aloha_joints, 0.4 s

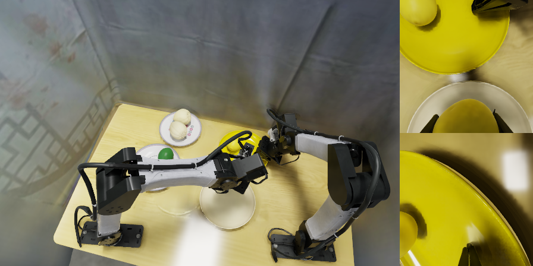R joints 10 101 51 -23 -24 35, 329 -182 17, 21 46 -86, -30 -81 -51, 0. L joints -71 109 83 -43 -17 -40, 193 -87 98, 41 -24 -88, -46 -89 3, 49. Camera -129 24 855, 54 2 -84, 6 -100 1
[-1.233, 1.905, 1.455, -0.747, -0.302, -0.699, 0.53, 0.173, 1.755, 0.898, -0.399, -0.426, 0.607, 0.00]

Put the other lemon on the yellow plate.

[-1.118, 1.993, 1.495, -0.635, -0.297, -0.545, 0.45, 0.175, 1.770, 0.890, -0.407, -0.426, 0.599, 0.00]
